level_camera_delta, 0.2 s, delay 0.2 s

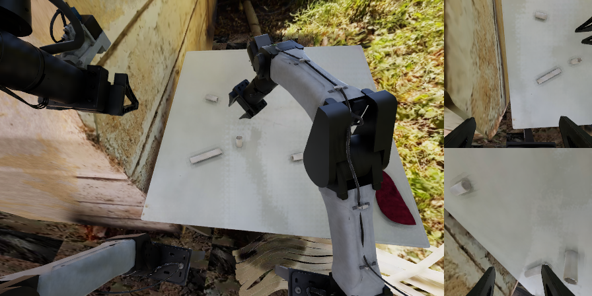R 12 473 411, -49 86 15, 62 46 -63, 53. L -237 249 254, 6 89 46, 99 2 -16, 92. Camera 568, -7 87 49, 100 8 0

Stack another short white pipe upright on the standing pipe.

R485505543564449482501 L500500500
